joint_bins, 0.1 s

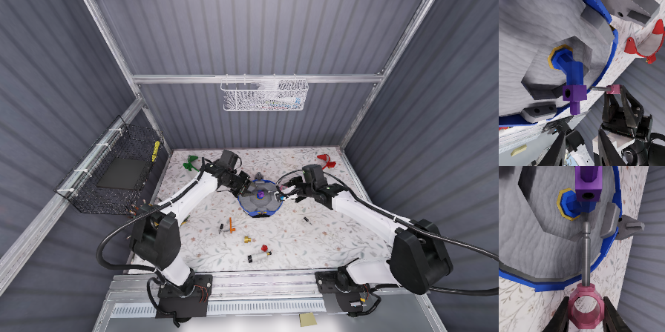R joints 22 84 54 -17 -15 -88, 352 -114 131, 52 49 -70, 69 24 68, 31. L joints -26 98 79 -42 39 -75, 322 32 170, 8 -72 -69, 60 -51 61, 29. Camera -59 56 792, 64 -1 -77, -2 -100 -1

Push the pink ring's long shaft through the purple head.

128 128 127 129 127 128 49 128 127 128 129 127 127 77
